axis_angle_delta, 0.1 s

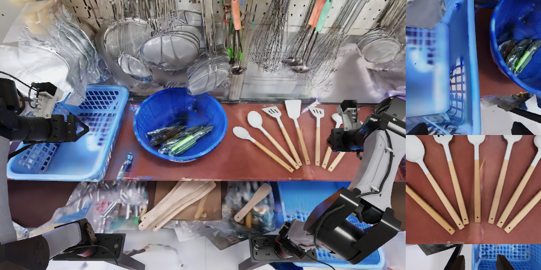R 277 -463 212, 50 -2 -87, 0 -100 2, 32. L 252 316 291, 54 -27 -79, -10 -96 26, 79. Camera -119 -38 825, 56 -1 -83, 1 -100 2

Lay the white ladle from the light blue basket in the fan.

right position: -0.3 0.9 0.6; rotation: 0.82 -0.08 0.56 1.7; gripper: 3.2
left position: 0.0 0.0 0.0; rotation: -0.19 -0.58 -0.79 0.1; gripper: 7.9
